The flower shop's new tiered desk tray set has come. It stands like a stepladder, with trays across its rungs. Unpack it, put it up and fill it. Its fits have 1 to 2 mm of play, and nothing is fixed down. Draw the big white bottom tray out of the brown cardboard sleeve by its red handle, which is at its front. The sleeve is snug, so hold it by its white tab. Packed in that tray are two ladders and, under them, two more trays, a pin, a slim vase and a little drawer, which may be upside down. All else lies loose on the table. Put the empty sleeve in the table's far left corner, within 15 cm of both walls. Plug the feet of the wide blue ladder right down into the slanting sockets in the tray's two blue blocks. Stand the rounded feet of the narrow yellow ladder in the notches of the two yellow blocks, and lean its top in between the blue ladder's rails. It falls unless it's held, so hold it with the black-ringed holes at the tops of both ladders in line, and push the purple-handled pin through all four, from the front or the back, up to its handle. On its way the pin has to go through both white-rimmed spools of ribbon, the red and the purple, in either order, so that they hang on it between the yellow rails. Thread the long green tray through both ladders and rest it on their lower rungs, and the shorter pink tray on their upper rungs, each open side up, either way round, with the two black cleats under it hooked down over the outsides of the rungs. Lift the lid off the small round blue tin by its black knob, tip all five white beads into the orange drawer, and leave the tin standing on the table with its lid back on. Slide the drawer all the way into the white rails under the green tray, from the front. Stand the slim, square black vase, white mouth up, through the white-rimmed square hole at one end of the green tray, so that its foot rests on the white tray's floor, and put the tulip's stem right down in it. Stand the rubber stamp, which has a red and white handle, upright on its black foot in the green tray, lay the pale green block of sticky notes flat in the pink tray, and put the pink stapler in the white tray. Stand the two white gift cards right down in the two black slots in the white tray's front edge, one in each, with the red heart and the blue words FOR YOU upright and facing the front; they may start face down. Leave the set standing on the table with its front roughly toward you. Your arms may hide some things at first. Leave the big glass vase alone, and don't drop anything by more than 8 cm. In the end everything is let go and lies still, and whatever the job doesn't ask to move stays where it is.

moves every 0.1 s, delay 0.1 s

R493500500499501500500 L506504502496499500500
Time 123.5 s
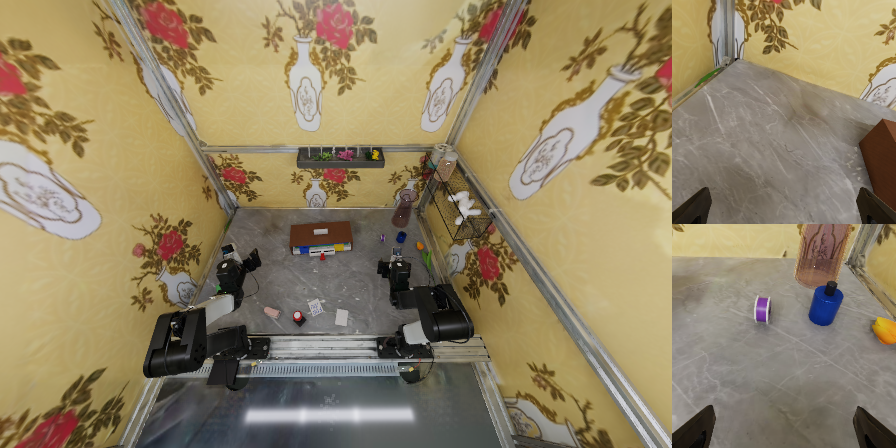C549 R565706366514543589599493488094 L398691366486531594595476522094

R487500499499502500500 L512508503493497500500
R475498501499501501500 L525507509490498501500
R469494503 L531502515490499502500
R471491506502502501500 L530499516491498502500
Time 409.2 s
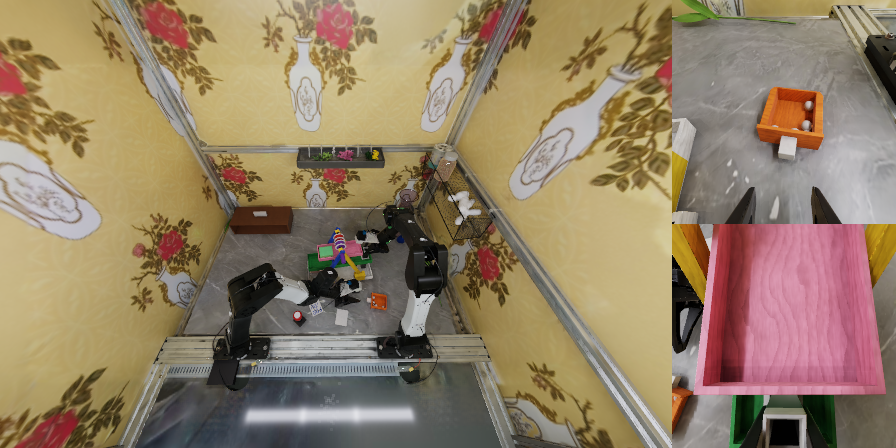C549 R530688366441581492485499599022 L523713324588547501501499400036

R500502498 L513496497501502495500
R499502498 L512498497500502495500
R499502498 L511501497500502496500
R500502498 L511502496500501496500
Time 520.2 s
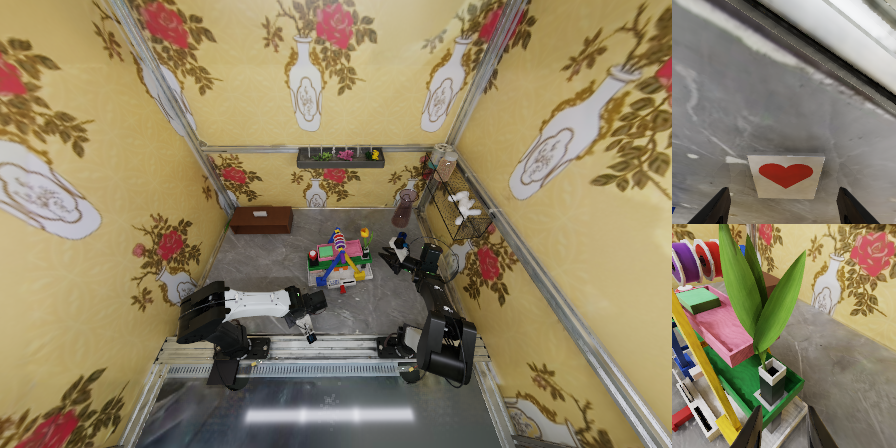C549 R545675359425524562563494578030 L461719310490597523415504448069

L497512501499499502500
L496512501499499503500
L497510502
L498507502
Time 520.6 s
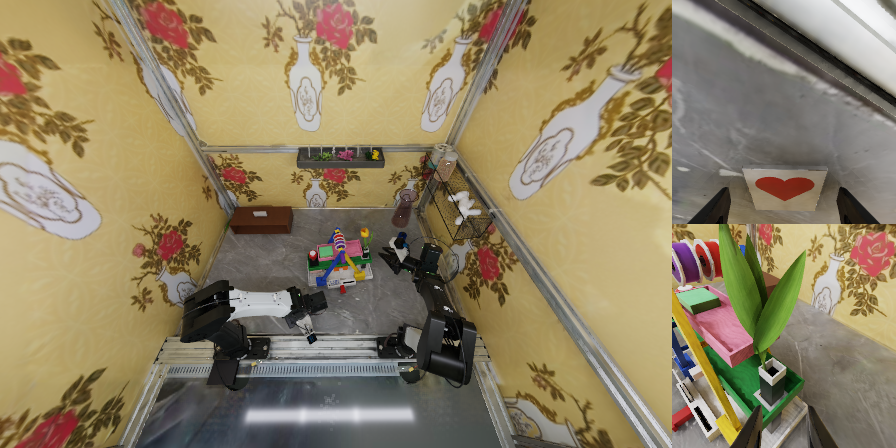C549 R545675359425524562563494578030 L461722310489597523415502448069

L498505502
L498504501
L497504501
L497504501
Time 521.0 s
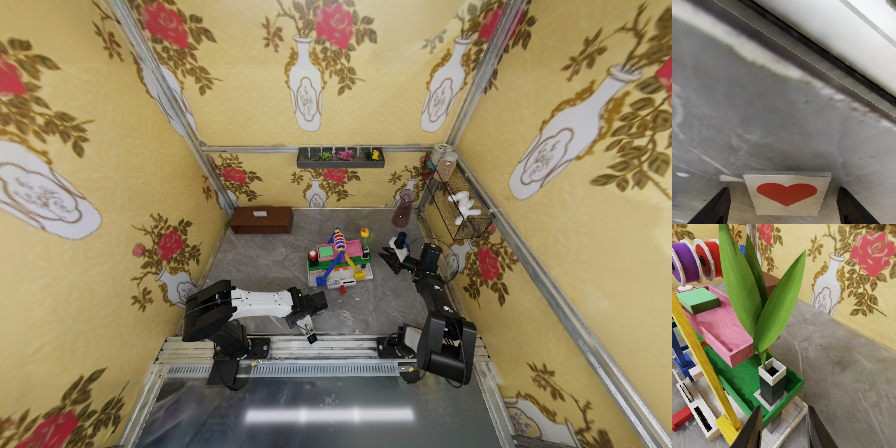C549 R545675359425524562563494578030 L461722310489597523415502448069

L497504501
L497503501
L498501501
hold
hold
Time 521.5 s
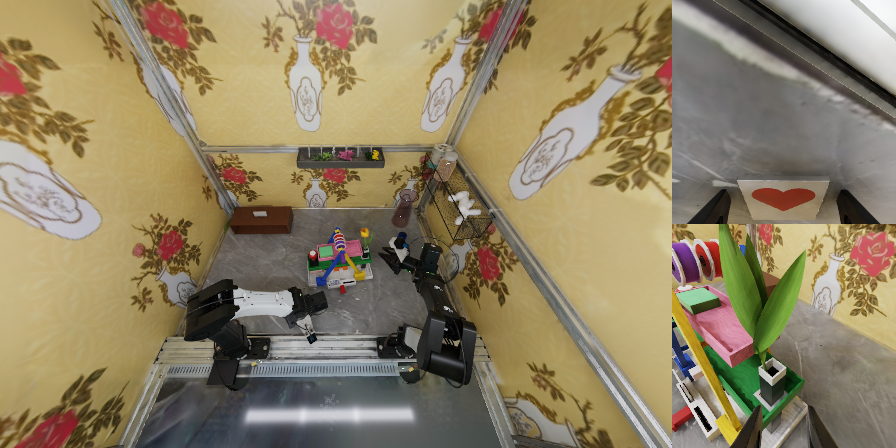C549 R545675359425524562563494578030 L460723310488597522415501447069

hold
L500500500499500500460
L500500500499500500460
L500500500499500500460
L500500499500501500460
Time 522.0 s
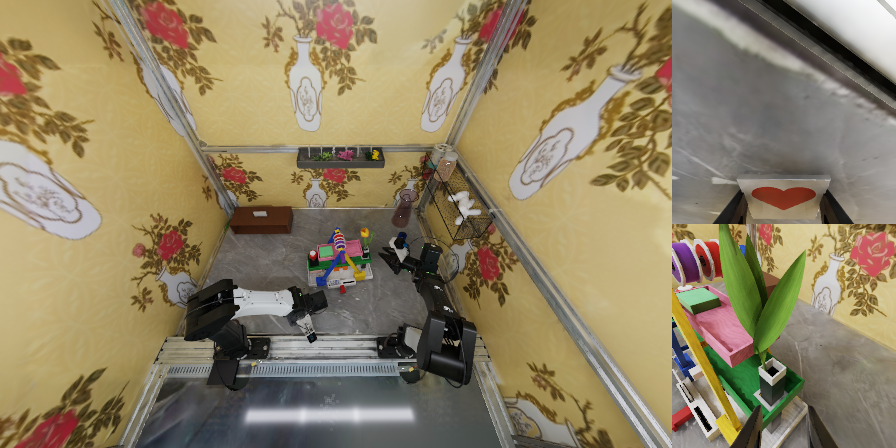C549 R545675359425524562563494578030 L460723311488597522415501447047

L500500499500501500460
L500500499500501500460
L497494498
L494487496
L496476497500500499490
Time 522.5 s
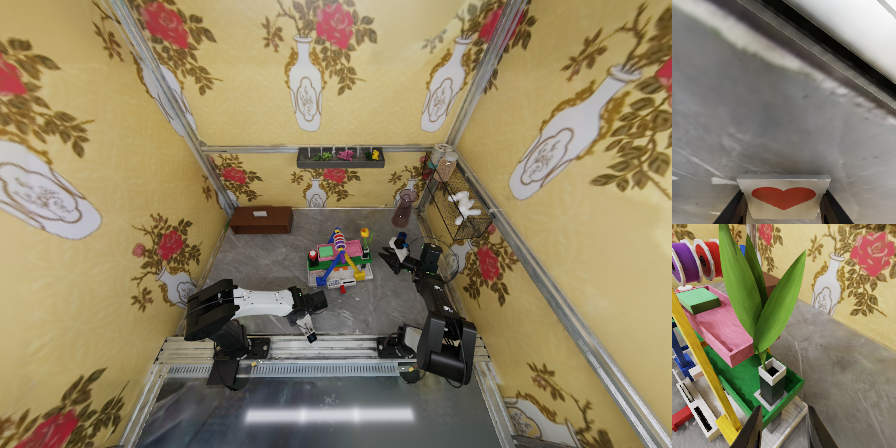C549 R545675359425524562563494578030 L459722310487597522415501447047

L500466499501500498490
L505466501501498496490
L509469503502497494490
L510478503502492491490
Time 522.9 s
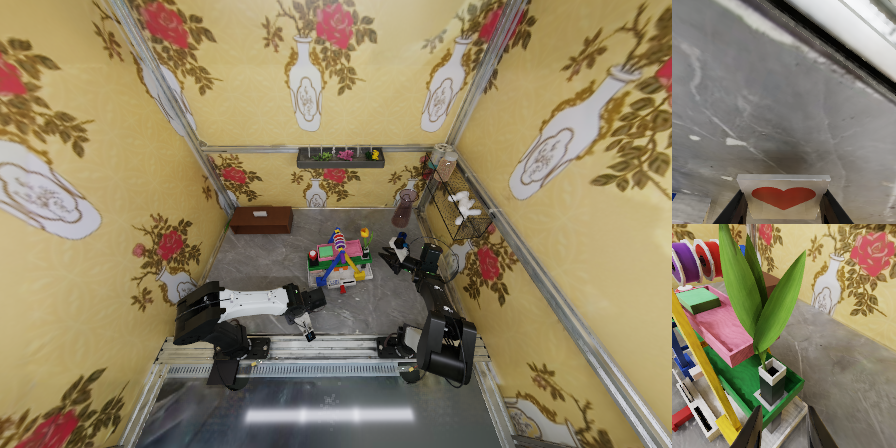C549 R545675359425524562563494578030 L460714311490597523415504447047

L512484504503488488490
L517487506504484484490
L521488508505481480490
L524489510505478477490
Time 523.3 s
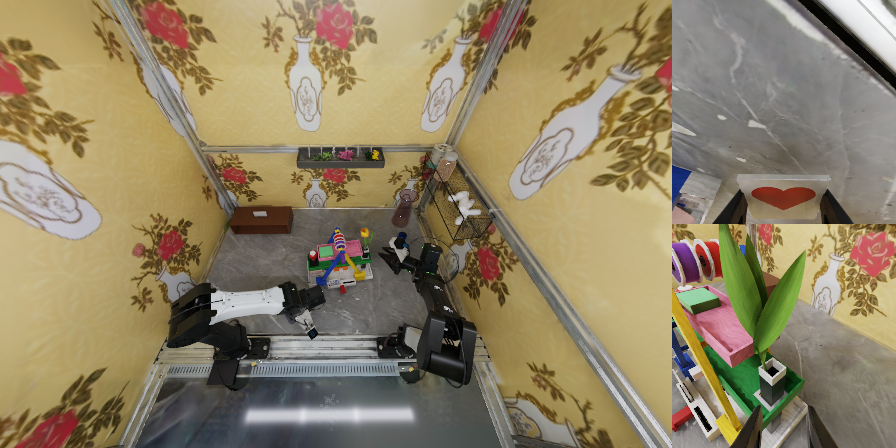C549 R545675359425524562563494578030 L463711312498596526423516438047

L524490510505477476490
L525490510505477475490
L527490509505477475490
L528488510506477474490
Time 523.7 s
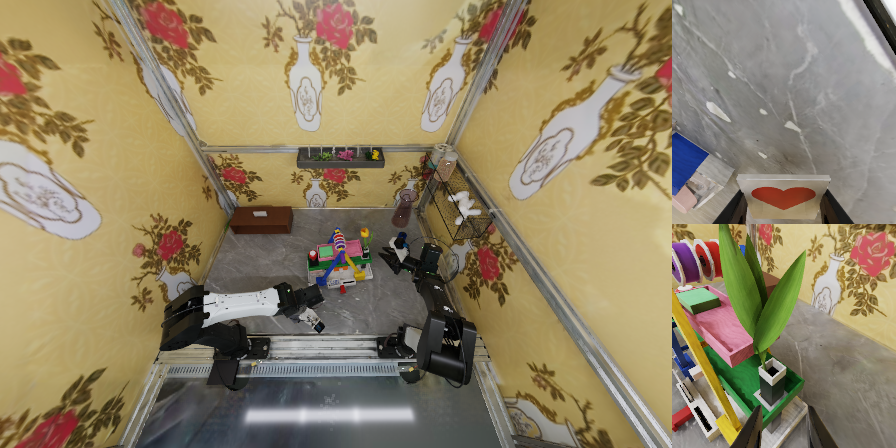C549 R545675359425524562563494578030 L467711314508595530438528426047

L529487512506477473490
L528486513507476473490
L529485513507477473490
L530484513508477473490
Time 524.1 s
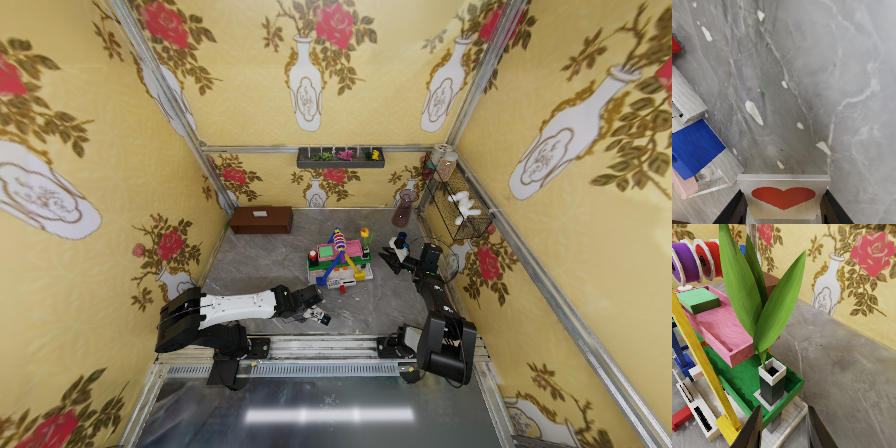C549 R545675359425524562563494578030 L472710316518591537461541418047

L529483514508476472490
L529482514508476472490
L529481515508476471490
L529480515508476471490
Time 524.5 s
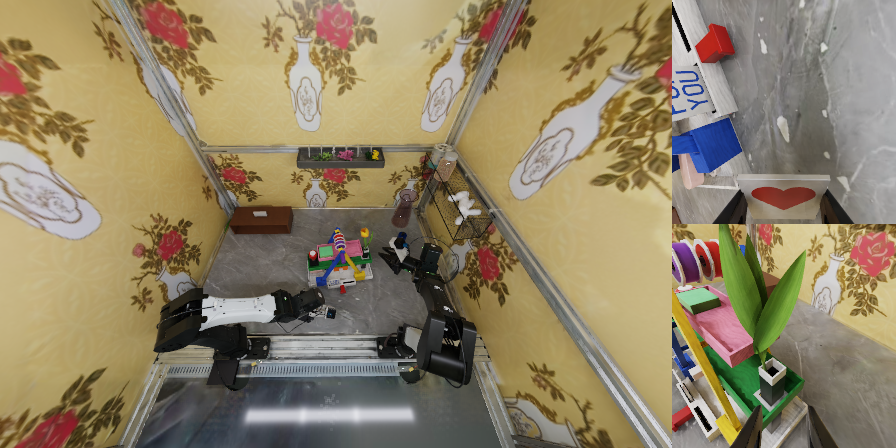C549 R545675359425524562563494578030 L477710318526584547486551415047

L528481515507476471490
L527482515507475471490
L526483515507475472490
L525483514507476472490
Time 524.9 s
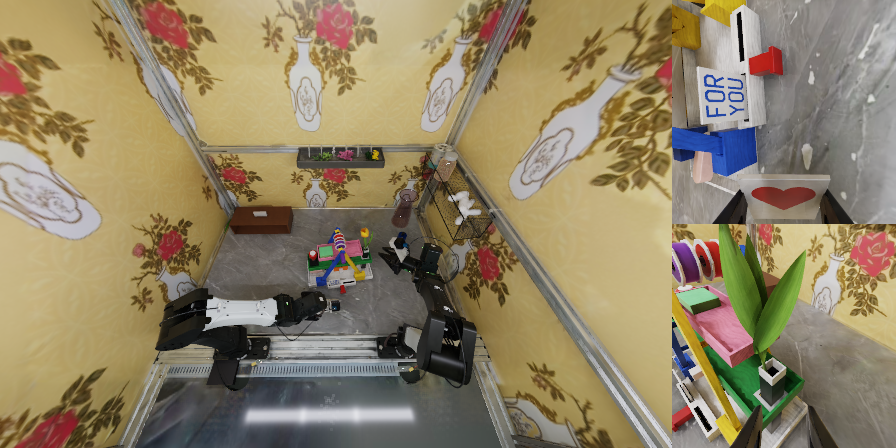C549 R545675359425524562563494578030 L483708321531576557514556418047

L524482515507476471490
L524481515508475471490
L524481515508475471490
L524481514508475471490
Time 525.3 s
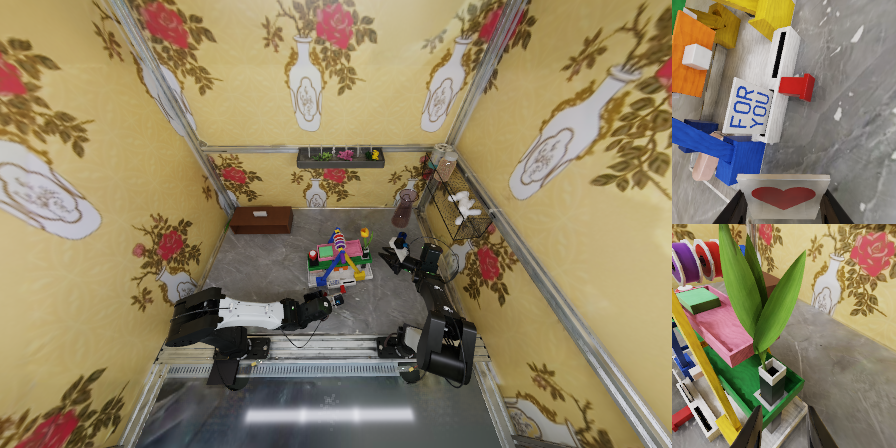C549 R545675359425524562563494578030 L487708323531567567539555426047

L525477514508475469490
L526473515508475468490
L526472514509475468490
L525474514509475469490
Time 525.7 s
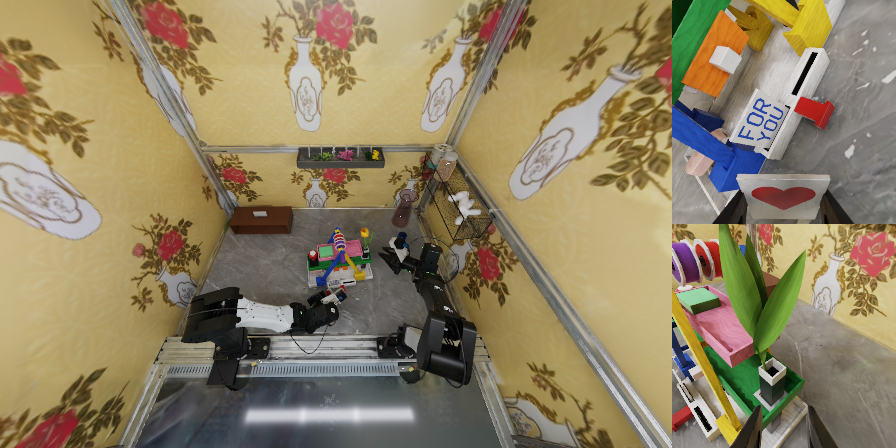C549 R545675359425524562563494578030 L493707326527556578565549442047

L524476513509476469490
L521478512509476470490
L519479511509476470490
L519479510508476471490
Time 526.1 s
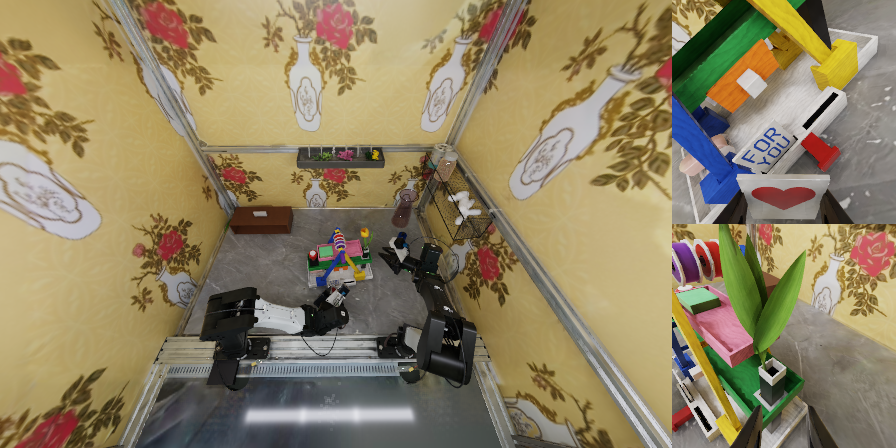C549 R545675359425524562563494578030 L499706329521547586584537460047

L518480510508475471490
L515481510508475472490
L511484509508476474490
L509487507508476476490
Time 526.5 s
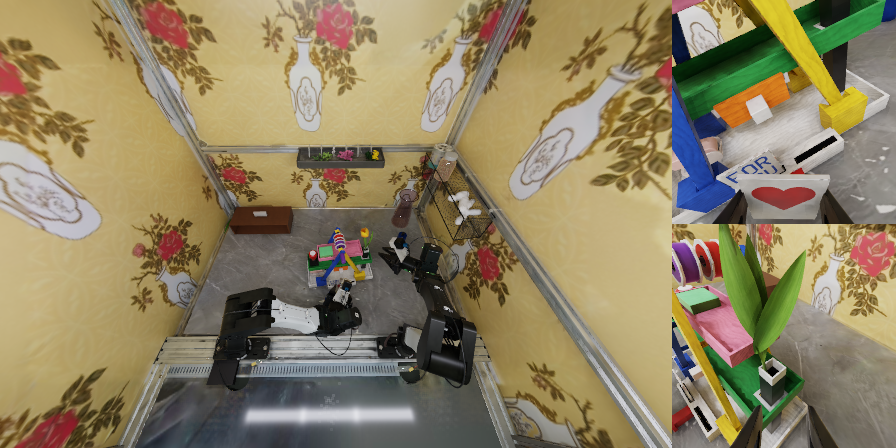C549 R545675359425524562563494578030 L505703332511539591596518481047

L509489507509476477490
L510488507509476477490
L508487508510477478490
L508485508510480480490
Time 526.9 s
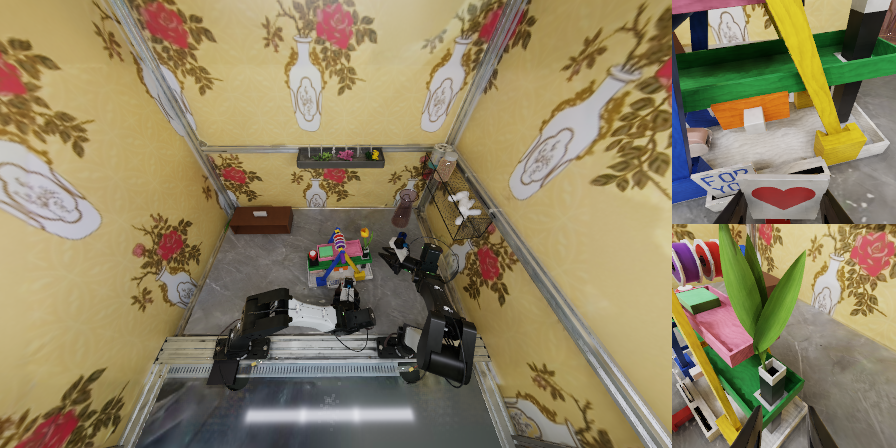C549 R545675359425524562563494578030 L511702335500535594600500500047

L508485507510483482490
L505490508509487486490
L503494509509491489490
L498501510508494493490
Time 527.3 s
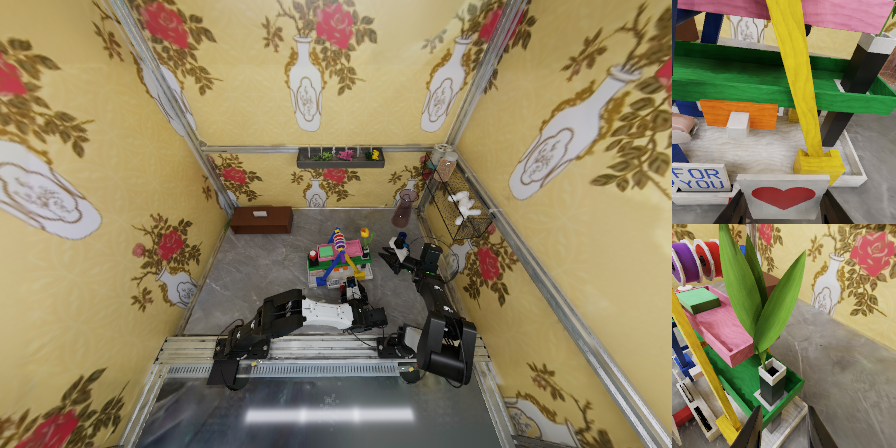C549 R545675359425524562563494578030 L515701336493531595598484513047

L497503513507496496490
L497503514506497497490
L498502511506498498490
L498501509505498499490
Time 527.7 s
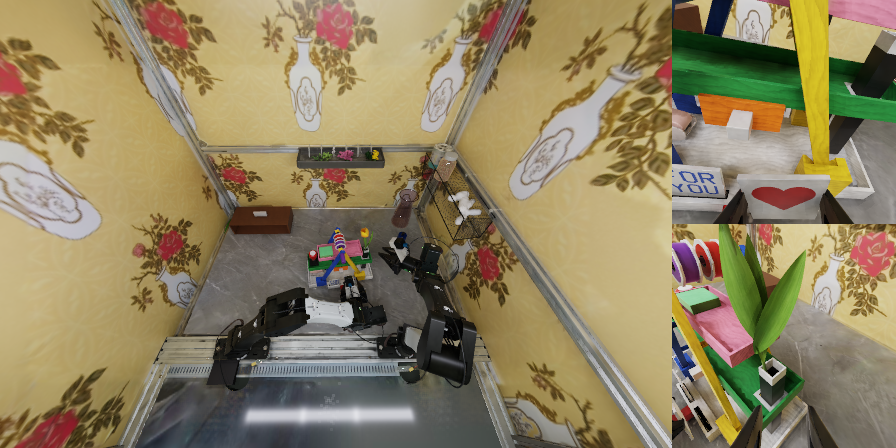C549 R545675359425524562563494578030 L514704340491530595597481515047

L499501507505499500490
L497502508505498501490
L496504508504498501490
L496503509504498501490
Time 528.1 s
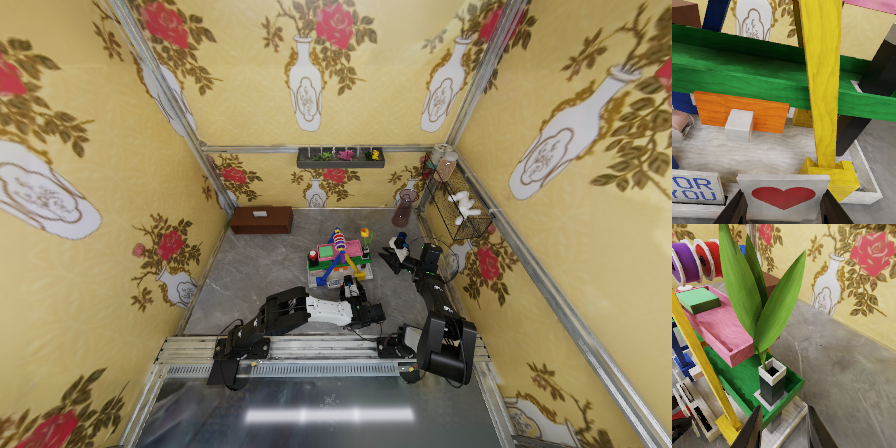C549 R545675359425524562563494578030 L514705341491530595597481515047

L496502507504498501490
L497500505504499501490
L498499503504499501490
L499498502504499501490
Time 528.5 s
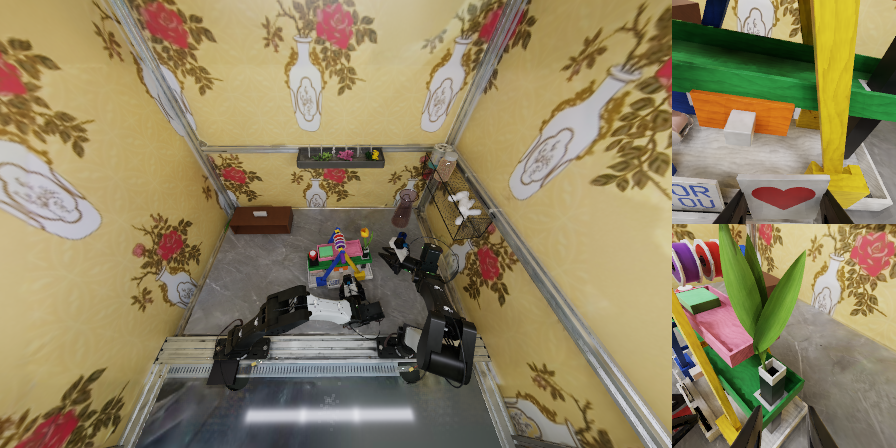C549 R545675359425524562563494578030 L513707342491529595597482515047

L499496503504499500490
L499496503504499500490
L499497502504498500490
L498497502503498500490
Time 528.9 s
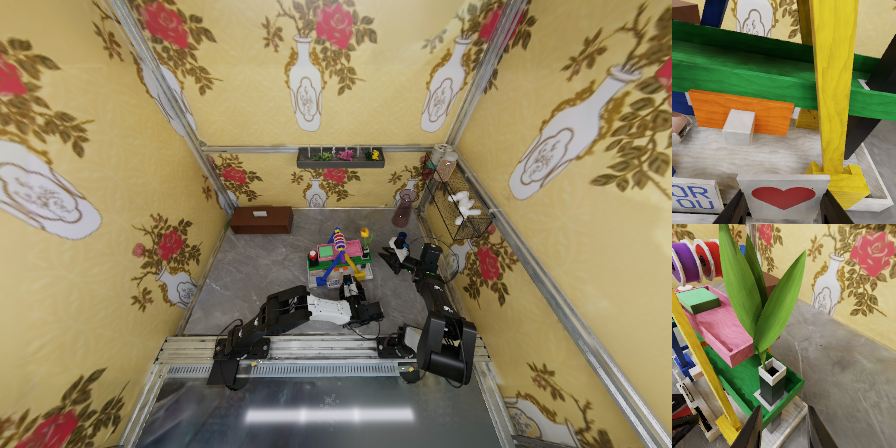C549 R545675359425524562563494578030 L513706343490528596597482515047

L499498501
L501497501
L502496501
L501498500
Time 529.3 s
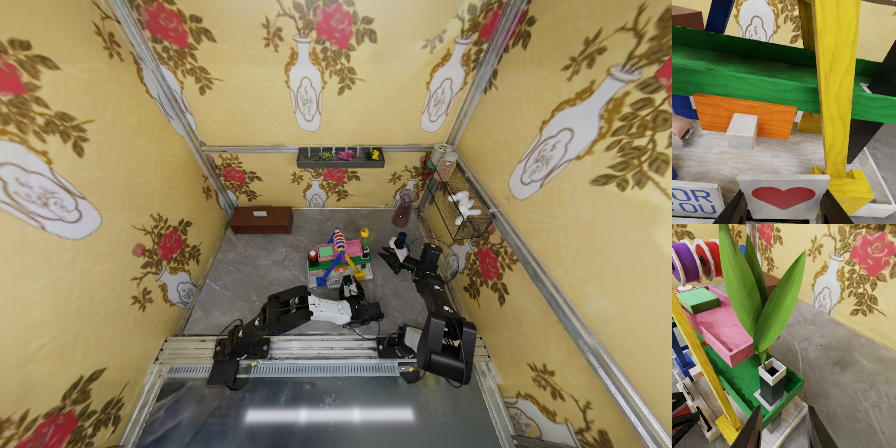C549 R545675359425524562563494578030 L513706343489526596597482516047

hold
hold
hold
hold
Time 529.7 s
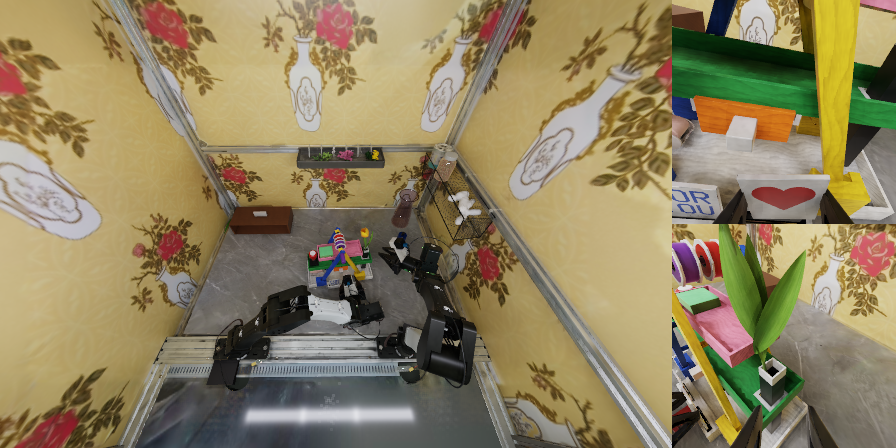C549 R545675359425524562563494578030 L513706343489526596597481516047

hold
L501502500
L501503501501500501490
L501505501
L501506501
L501505501
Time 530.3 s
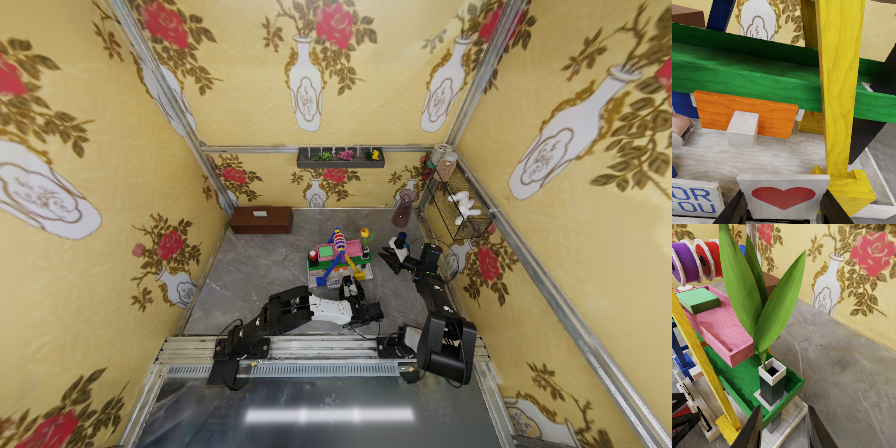C549 R545675359425524562563494578030 L512708343489525596597482516047

L501505501
L501504500
L500502500
hold
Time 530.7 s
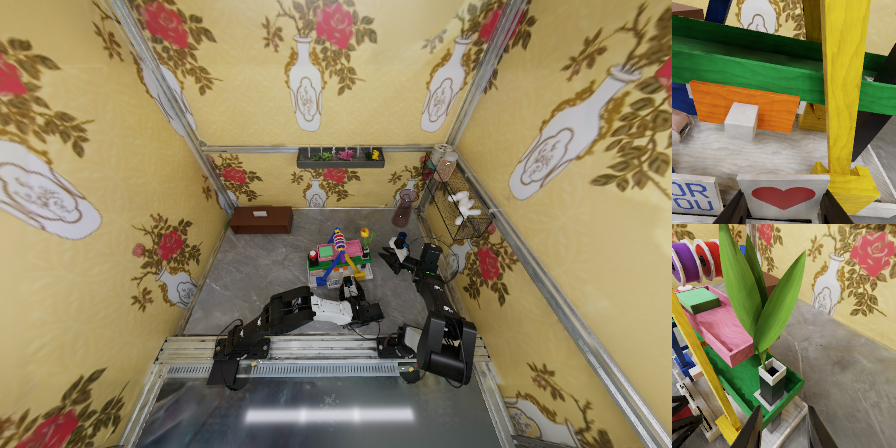C549 R545675359425524562563494578030 L512709343489525596597482516047

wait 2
L498500500
L495500499
L492501499
L490500499
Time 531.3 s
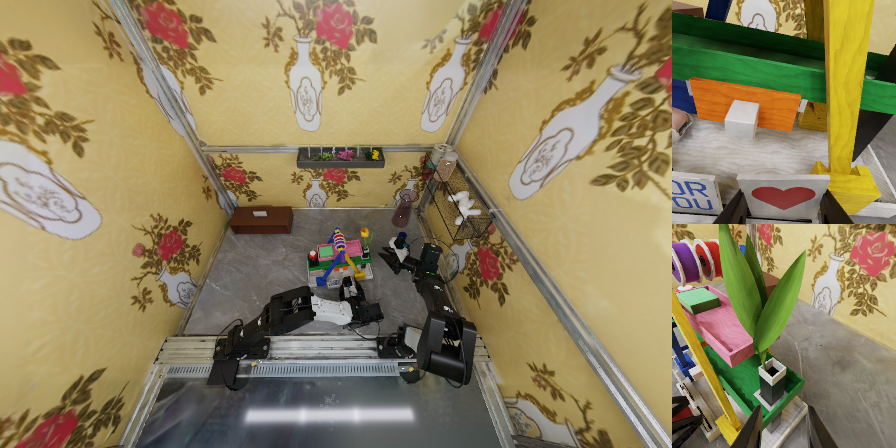C549 R545675359425524562563494578030 L512709343489524596597481516047

L493498499
L496496499
L496495499498501505490
L496496499498501508490
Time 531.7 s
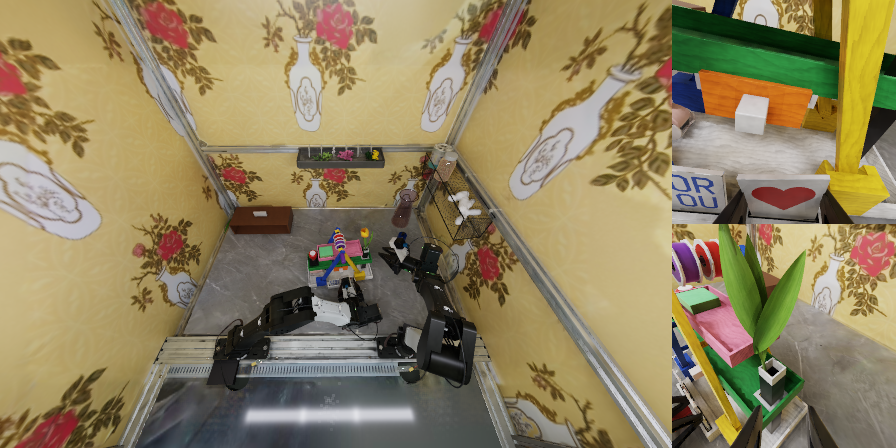C549 R545675359425524562563494578030 L511710343489524597597480516047

L496497499497501510490
L497497499497500512490
L498499499497500514490
L499502500497500514490
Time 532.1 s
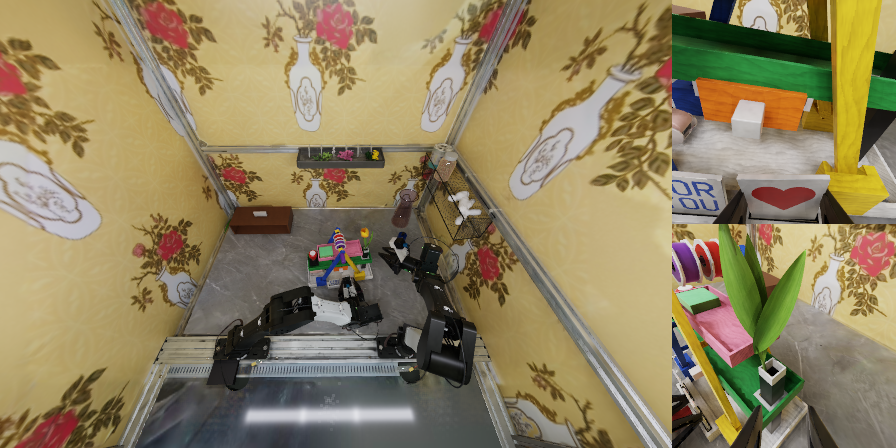C549 R545675359425524562563494578030 L512709343487524596598486516047

L500506500497500512490
L501506500498500511490
L502505500498500508490
L501505500498500506490
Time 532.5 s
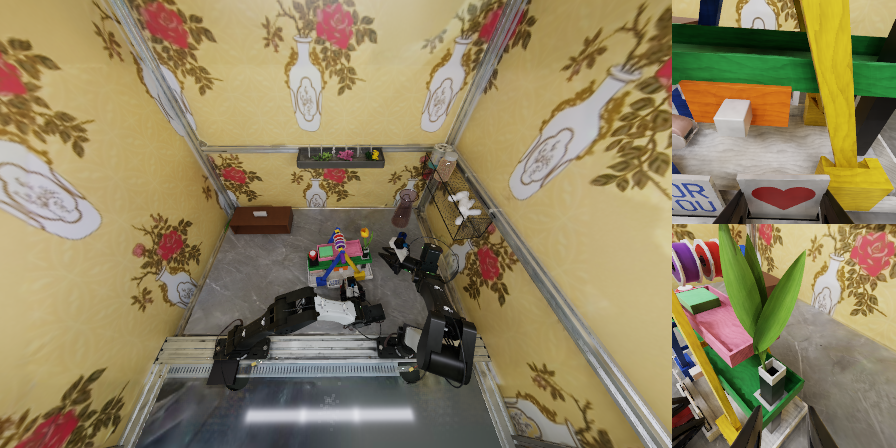C549 R545675359425524562563494578030 L513711343485524596598495517047

L501504499499501504490
L500503499
L500502499
L500502499
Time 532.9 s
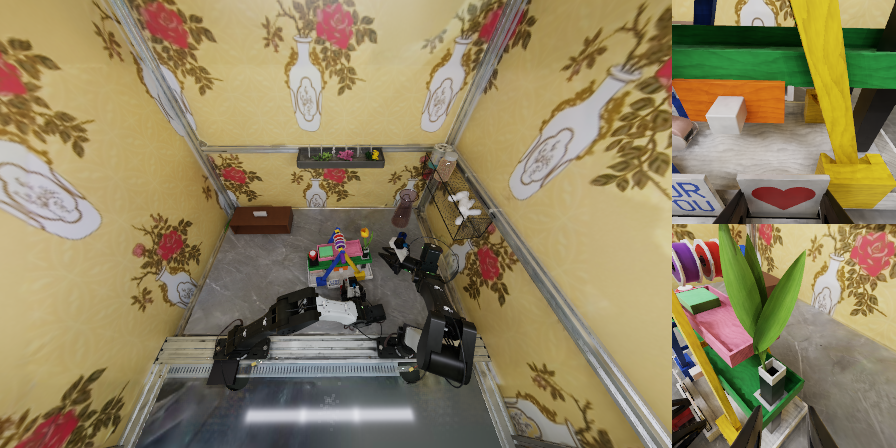C549 R545675359425524562563494578030 L513711343485524596599498517047

L499502499
L499502499
L499502499
hold
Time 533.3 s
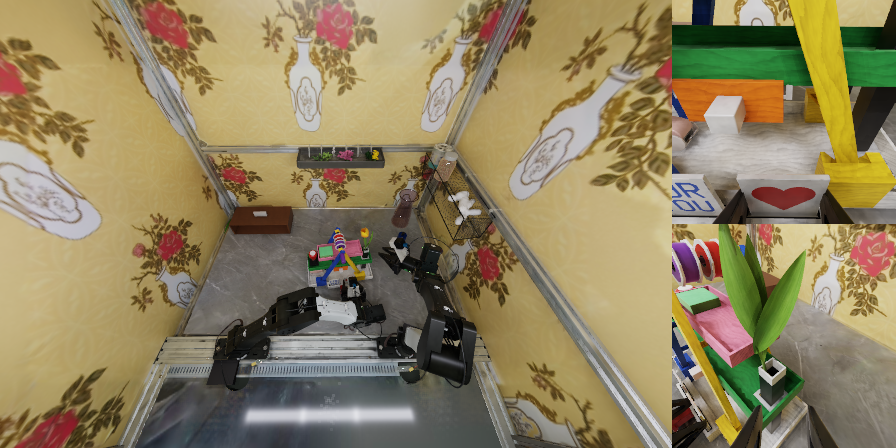C549 R545675359425524562563494578030 L513712343485524596599498516047

hold
hold
L499501499499500500514
L499500499499500500512
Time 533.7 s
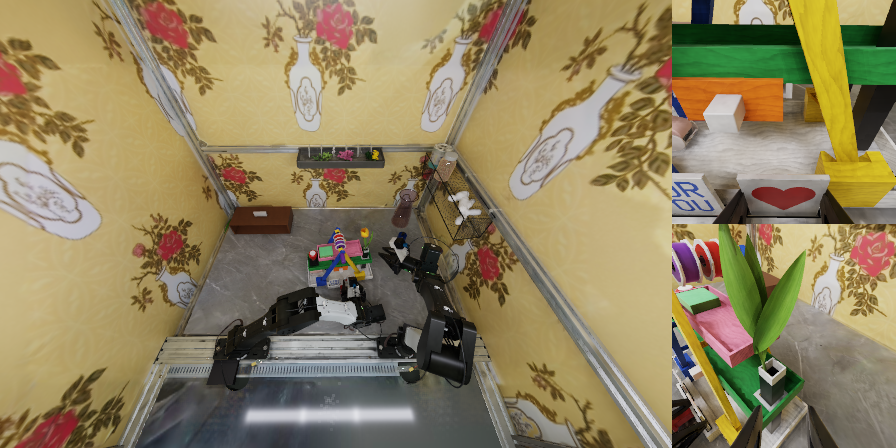C549 R545675359425524562563494578030 L513712343485524596599498516053

L499500500499500500511
hold
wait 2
L501498489
L501496478499500501500
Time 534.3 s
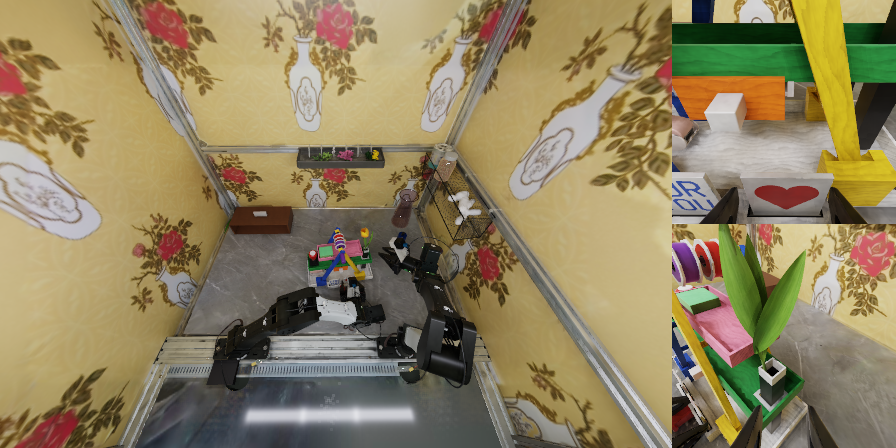C549 R545675359425524562563494578030 L512712343484525596599500516059

L505491470498502500500
L509490465496504499500
L501485463494507500500
L495476466492509499500
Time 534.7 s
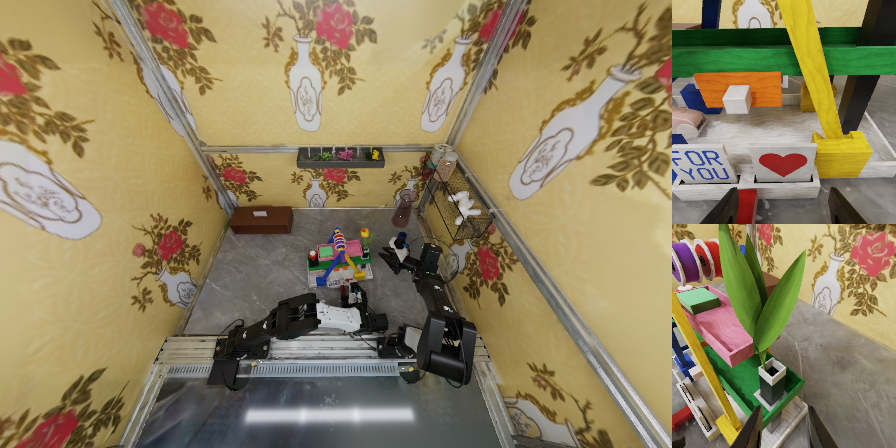C549 R545675359425524562563494578030 L513710332489528595599503511059

L492467471492508497500
L497461476493508494500
L503472485496506495500
L501488491497504498500
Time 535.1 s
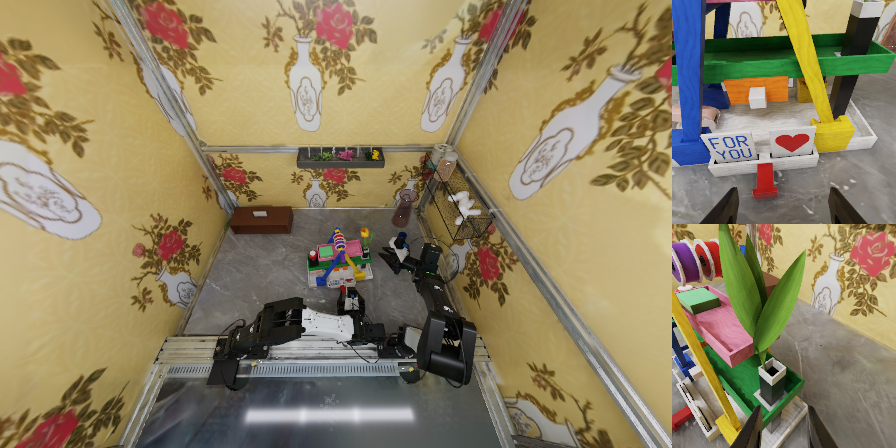C549 R545675359425524562563494578030 L511700325496533594600499504059

L502498496
L502499498
L503496498
L503495498
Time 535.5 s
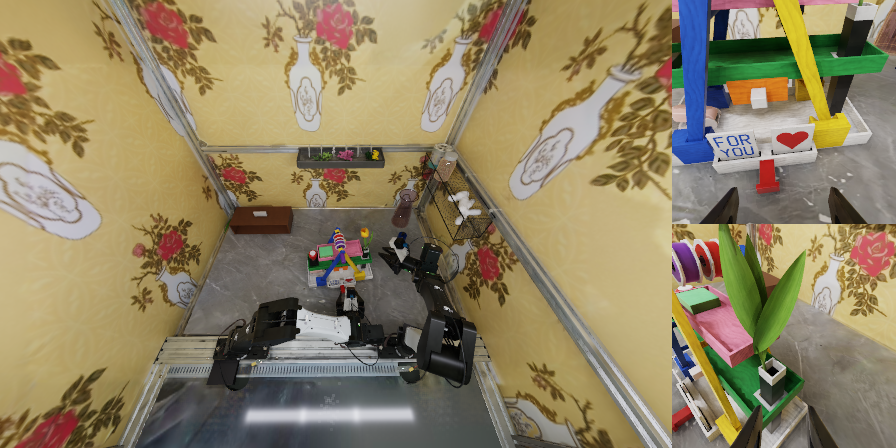C549 R545675359425524562563494578030 L511701325497535594600501503059

L503495498
L502495498
L502495499
L501496499
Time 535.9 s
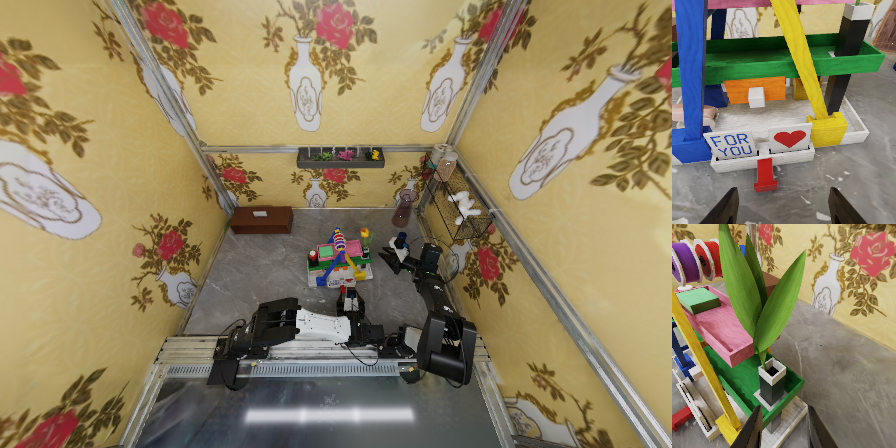C549 R545675359425524562563494578030 L512700324498535594600500502059

L501498500
hold
hold
hold
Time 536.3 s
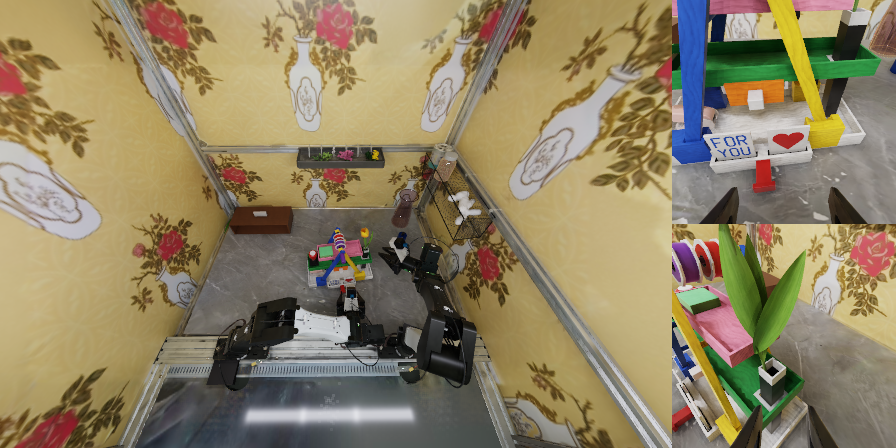C549 R545675359425524562563494578030 L512700324498535594600499502059

hold
hold
hold
hold
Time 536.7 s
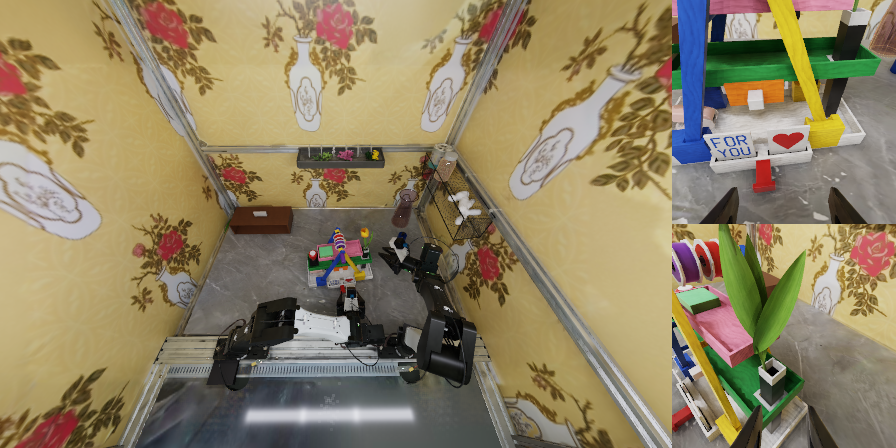C549 R545675359425524562563494578030 L512700324498535594600499502059

hold
hold
hold
hold
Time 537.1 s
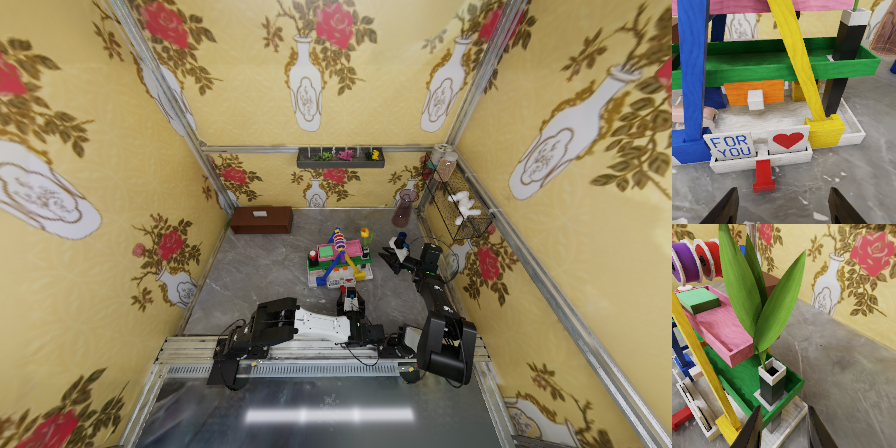C549 R545675359425524562563494578030 L512700324498535594600499502059

hold
hold
hold
hold
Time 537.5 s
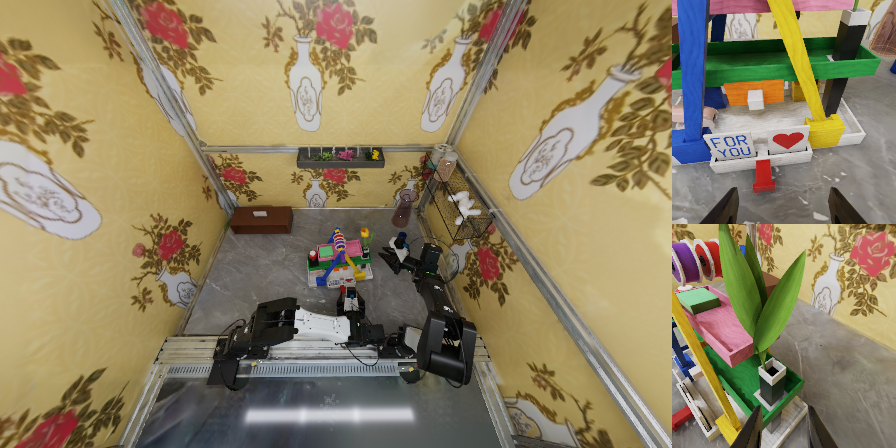C549 R545675359425524562563494578030 L512700324498535594600499502059

done
